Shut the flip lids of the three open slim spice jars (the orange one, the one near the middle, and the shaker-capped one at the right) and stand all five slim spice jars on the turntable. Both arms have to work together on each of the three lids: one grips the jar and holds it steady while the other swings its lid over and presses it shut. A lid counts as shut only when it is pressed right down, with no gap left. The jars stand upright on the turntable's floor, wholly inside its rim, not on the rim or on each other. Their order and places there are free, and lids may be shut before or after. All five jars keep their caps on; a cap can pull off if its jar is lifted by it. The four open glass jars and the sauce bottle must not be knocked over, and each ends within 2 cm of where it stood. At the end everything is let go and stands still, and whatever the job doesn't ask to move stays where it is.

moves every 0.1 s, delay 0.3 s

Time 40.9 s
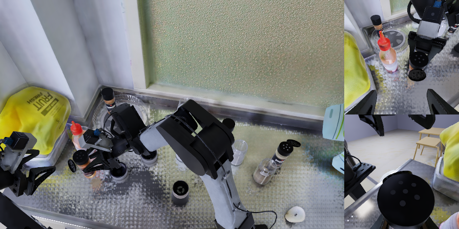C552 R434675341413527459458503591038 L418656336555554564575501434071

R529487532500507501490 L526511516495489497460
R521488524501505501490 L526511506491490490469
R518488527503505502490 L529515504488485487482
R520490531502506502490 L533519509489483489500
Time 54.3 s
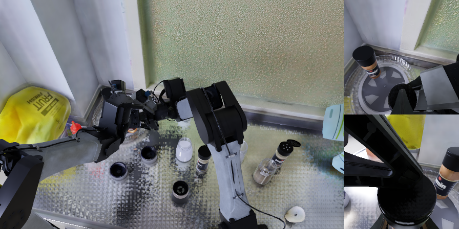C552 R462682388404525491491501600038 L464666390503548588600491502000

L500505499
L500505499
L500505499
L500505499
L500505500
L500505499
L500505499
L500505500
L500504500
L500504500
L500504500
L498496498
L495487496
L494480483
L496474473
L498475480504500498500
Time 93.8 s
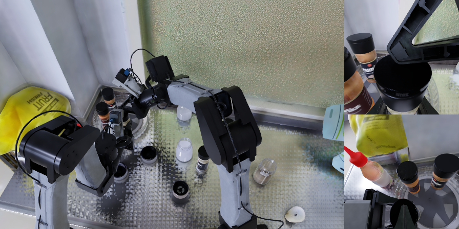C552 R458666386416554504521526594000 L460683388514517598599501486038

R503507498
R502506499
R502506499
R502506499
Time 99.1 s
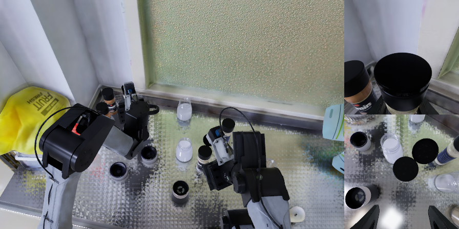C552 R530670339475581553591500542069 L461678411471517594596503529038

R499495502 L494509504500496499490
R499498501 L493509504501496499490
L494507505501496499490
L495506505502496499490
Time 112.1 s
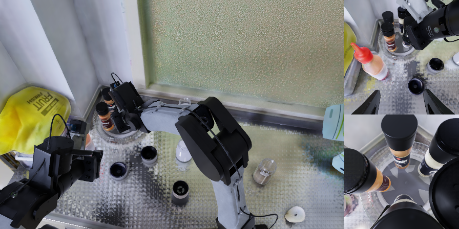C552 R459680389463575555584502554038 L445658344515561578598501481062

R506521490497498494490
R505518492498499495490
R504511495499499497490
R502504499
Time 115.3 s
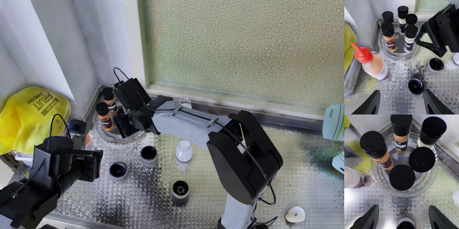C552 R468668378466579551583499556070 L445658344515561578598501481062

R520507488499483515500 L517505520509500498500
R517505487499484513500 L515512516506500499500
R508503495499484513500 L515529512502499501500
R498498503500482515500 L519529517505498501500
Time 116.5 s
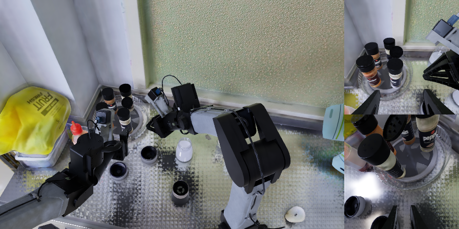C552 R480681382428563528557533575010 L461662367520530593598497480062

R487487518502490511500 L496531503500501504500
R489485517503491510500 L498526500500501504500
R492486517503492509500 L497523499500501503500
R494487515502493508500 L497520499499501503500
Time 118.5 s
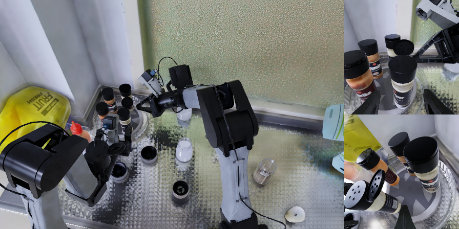C552 R469679398411544510531543585000 L459678380519515597598500481062

L499503497
L499502498
hold
hold
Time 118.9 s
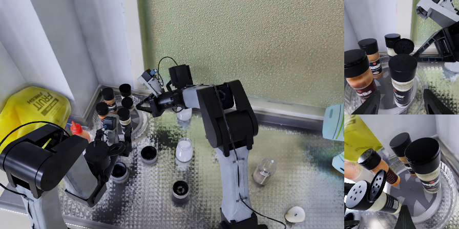C552 R469678398410544510530543585000 L459678379519516597598501481062

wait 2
R493500502 L502502507
R486499504 L504505513
R488499503 L504503513
R485499502 L506498517
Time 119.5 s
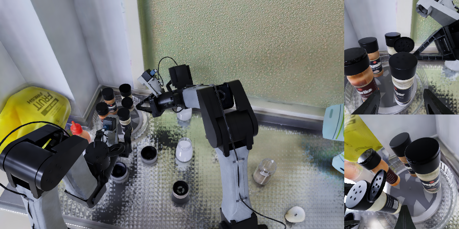C552 R469678398410543510530543585000 L459679379519517597598501481062

R483499501 L506496518503500499500
R482499502 L506497519503500499500
R486500501 L504496515503500499500
R491500501 L504495513
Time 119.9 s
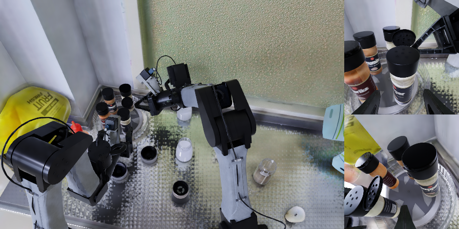C552 R467678400410543510530543585000 L460682381518519596598501481062

R493500500 L504495514503500499500
R494500500 L505496515503500499500
R494500500 L504497515
R494500499 L504496515
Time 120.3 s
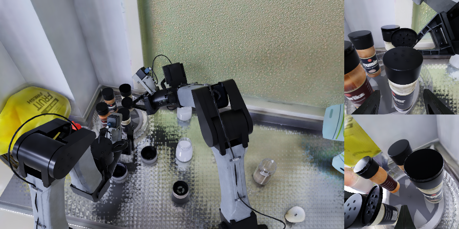C552 R465678400410543510530543585000 L460683384518519596598501481062

R495500499 L503494512
R497500499 L503493510
L503494508
L503494508
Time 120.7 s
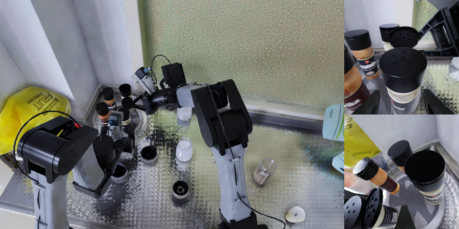C552 R464678400411544510531543585000 L461684386518519597598501481062

L503494508
L503493508
L502495506
L501498503
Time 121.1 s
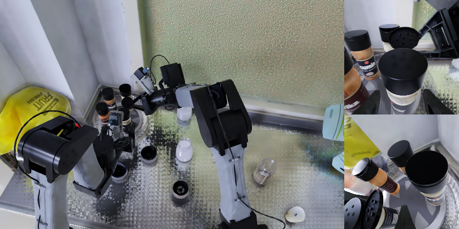C552 R463678400411544511531543585000 L461684387518518597598501481062

hold
hold
hold
L500500500500500500460
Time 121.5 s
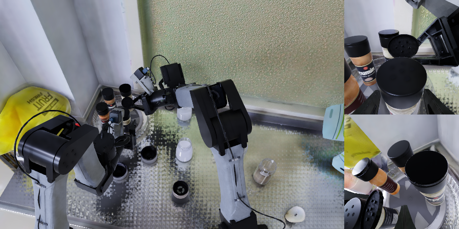C552 R463678400411544511531543585000 L461683388519516597598501481062

L499500500500500500460
L500500500500500500460
L500500500500500500464
L500500500500500500464
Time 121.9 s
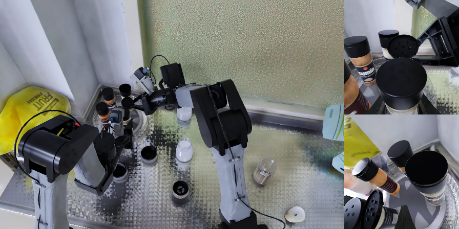C552 R463678400411544511531543585000 L461682389519516597598501481039

L500500500500500500464
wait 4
R500495499
R499489499500500499500
R499484498
R498477499
R498470501503501500500
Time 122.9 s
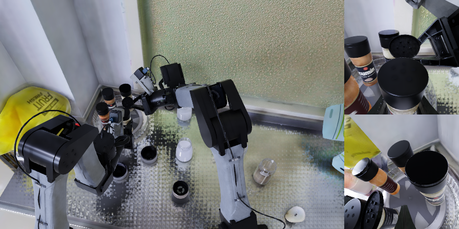C552 R463678400411544511531543585000 L461682389519516597598501481038

R499465501504501500500
R499463500504501499500
R498465499504501499500
R498467498504501498500
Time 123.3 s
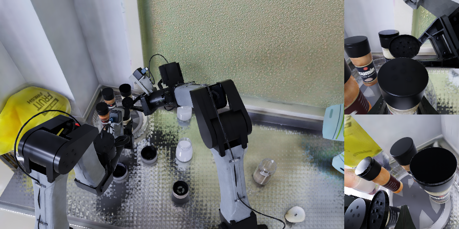C552 R463677398412546508532546583000 L461682389519516597598501481038

R498469496504500498500
R498470494504500498500
R497471492505500498500
R497473490505500498500
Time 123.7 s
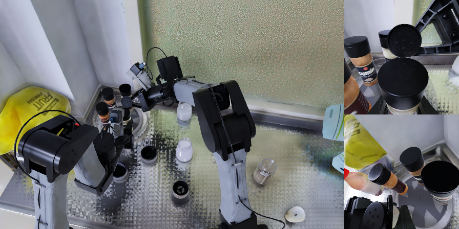C552 R462671397413548508533546583000 L461682389519516597598501481038

R497476488505501498500
R498481485504501497500
R500489482501501496500
R502498481499501495500
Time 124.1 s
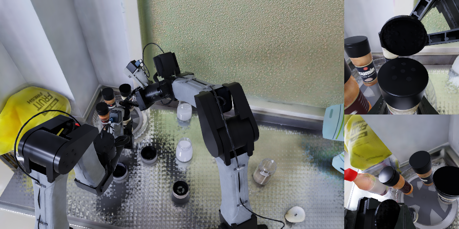C552 R461666394414550508534544583000 L461682389519516597598501481038

R503504482499502495500
R504503486499502496500
R504504490499502497500
R504503493
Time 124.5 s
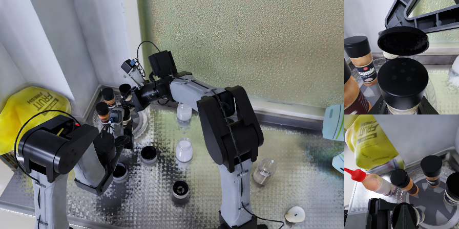C552 R459663390415552509534541585000 L461682389519516597598501481038

R504505493
R504505493
R504505494
R504506495
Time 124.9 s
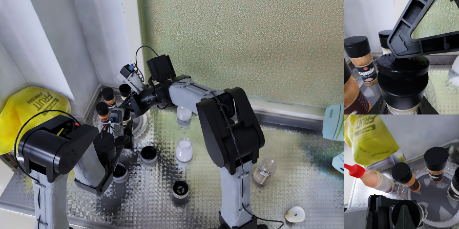C552 R459665388417554509535541584000 L461682389519516597598501481038

R504506495
R504506494
R504506494
R504506494
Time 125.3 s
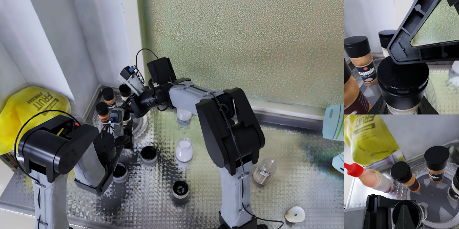C552 R459666387416554510535539585000 L461682389519516597598501481038

R505506494
R505506494
R504506495
R503506497
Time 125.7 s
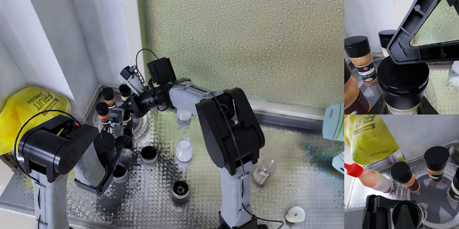C552 R459666387416553510535539585000 L461682389519516597598501481038

R502506498
R502506499
R502505499
R502505499
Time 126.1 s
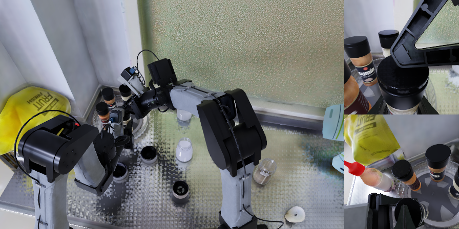C552 R460666386416553510535539585000 L461682389519516597598501481038

R501505499
R501505499
R501504499
R501504499
R501504499
R501504500
R501504499
R500503500
R500503500
R500503500
R500503500
R500503500
R500503500
R500503500
R500504500
R500506500
R501506500
R501506499
R501506499
R501506500
R501506500
R501506500
R501506500
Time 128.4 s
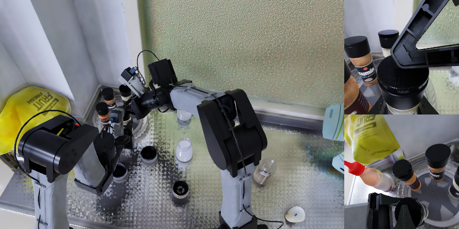C552 R460666386416553510536539585000 L461682389519516597598501481038

R501506500
R501506500
R501506500
R501506500
R501506499
R501506500
R502496499 L500500500500500500523
R504486499 L500500500500500500523
R517480498 L499497493500500500519
R529476501 L497494486
R527474504506500502500 L497494485
R533475504509504502500 L496490481
R536474500510508502500 L496487480
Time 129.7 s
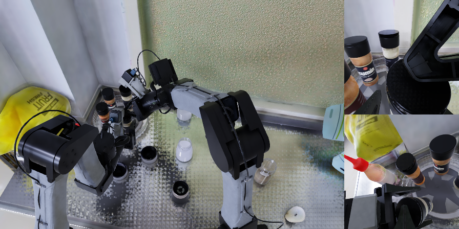C552 R462666382418557506537544582000 L461683388519516597598501481059

R540472497510511502500 L495484478
R526465504512507504500 L498488484
R525463506513509504500 L500483480498500501500
R529467503512511503500 L501478475495500502500
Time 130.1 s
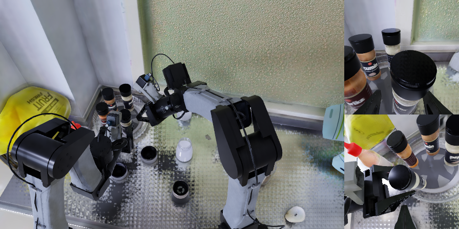C552 R474670379422562509545545577000 L460681384519517597598501481059

R537469499511514502500 L501464471498500500500
R538468502512516502540 L501457471500500499500
R537469502512516502540 L500462469497500500500
R535471502511516501540 L499463470497499500500
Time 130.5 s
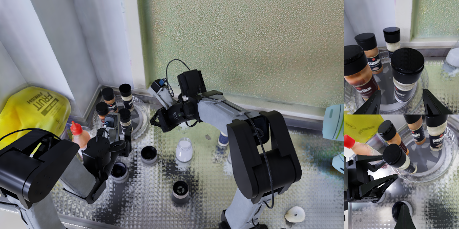C552 R485669375427565519556541572000 L459677379518523595598502481059

R534471503510516501518 L498459475498499499500
R533472503510517500509 L497454480499499499500
R532473503510516500500 L498447484502499498500
R530475502509516500500 L498442488508500496500
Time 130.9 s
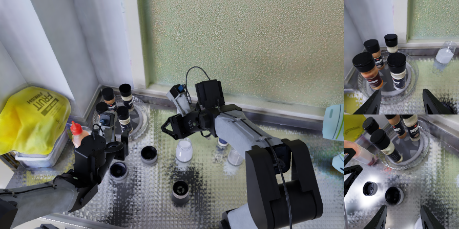C552 R498669371434567533569537562052 L459668368518533593598502480059

R529476503509517499500 L495444490512500496500
R527476503509516499500 L494450492513500496500
R527476504510519499500 L494452490513500497500
R525476505510520498500 L495456489513500499500
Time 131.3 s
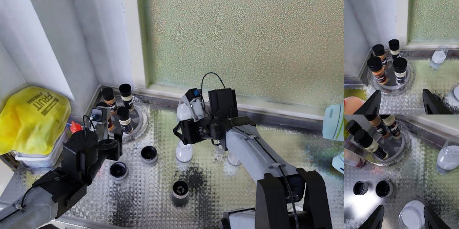C552 R509669369444570545581532549057 L457654362518534592598501481059

R521476507509517499500 L496462491512500500500
R519476509509519498500 L499475494508500501500
R518477508509522498500 L501486496504500502500
R515477507509525497500 L502490497503500502500
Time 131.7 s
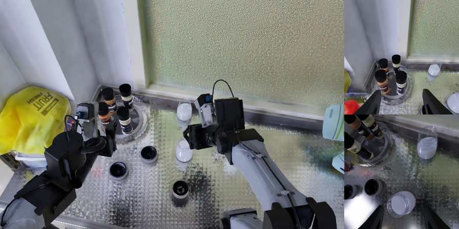C552 R516670366456572554589527536057 L456643360519523596598498481059

R513476509509527497500 L501490497503501502500
R511477510509528497500 L501490498503501502500
R511477511510530497500 L501490498503501502500
R509476513510531497500 L502491498503501501500
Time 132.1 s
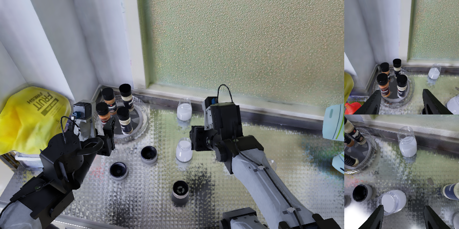C552 R521670365475574563597520516057 L455639359518518597598499482059

R508476514510532497500 L501495498
R507471516512532498500 L500498499
R504462521516532500500
R502460521517532500500
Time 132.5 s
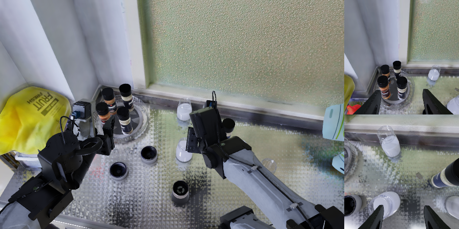C552 R523673364499576565599508491057 L455637359519516597598500481059

R501462520517531501500
R500464519518531502500
R500465519519531503500
R499468518519530503500
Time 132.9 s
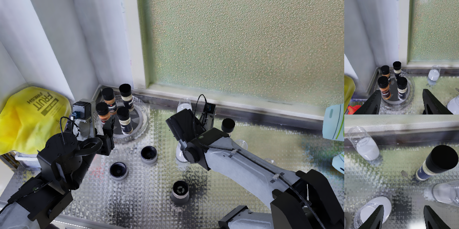C552 R526673363524575562595496468057 L455636358519516597598501481059

R498470518520530504500
R497472517520529505500
R497475516520528505500
R494478517520521508500
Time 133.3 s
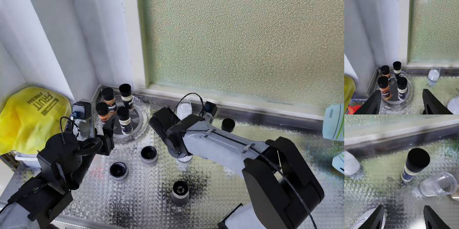C552 R529671363552567552579485440057 L455636358519516597598501481059

R493482517520519508500
R495483514517519506500
R493485515515514507500
R491487516515509509500
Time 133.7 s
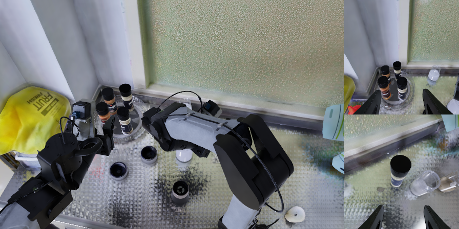C552 R532669362567560542563484424057 L455636358519516597598501481059

R492486515513505509500
R492486514511503508500
R492487514509503507500
R492487514509502507500
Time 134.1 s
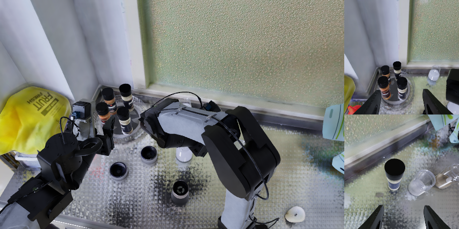C552 R532668362574557537552488415057 L455636358519516597598501481059

R494489511507502506500
R497493506504501504500
R498495504503501503500
R499497502502501502500
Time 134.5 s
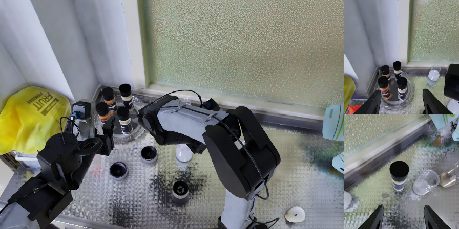C552 R531666364572557539551494414057 L455636358519516597598501481059

R500498501
hold
hold
hold
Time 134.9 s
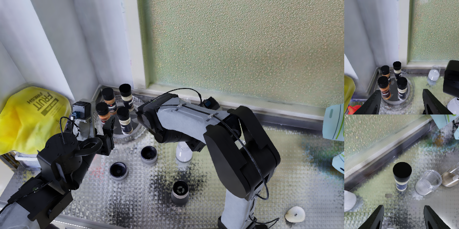C552 R530665365572558540550497414057 L455636358519516597598501481059

hold
hold
hold
R504506503
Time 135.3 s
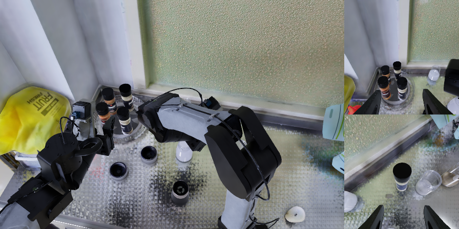C552 R530665365571558540550498413057 L455636358519516597598501481059

R507513506
R513518506
R517523502495498496500
R520524500493497495500
R521524499493497494500
R522523499492497494500
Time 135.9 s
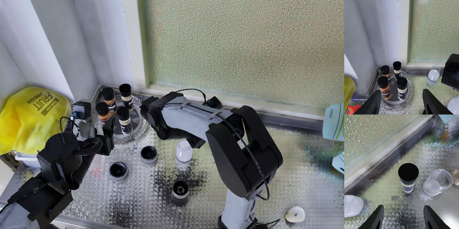C552 R531668370569559541548506412057 L455636358519516597598501481059

R521523499492496494500
R521523500492496493500
R521524498492496493500
R520524497492497493500
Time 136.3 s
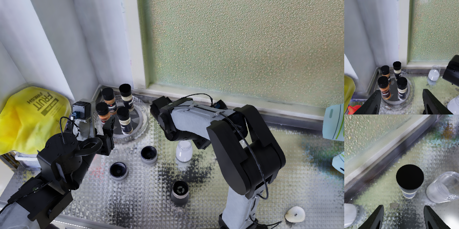C552 R536674373569560542547507412057 L455636358519516597598501481059

R519523495491497493500
R517522495491497493500
R513519492490497493500
R511520491490497493500
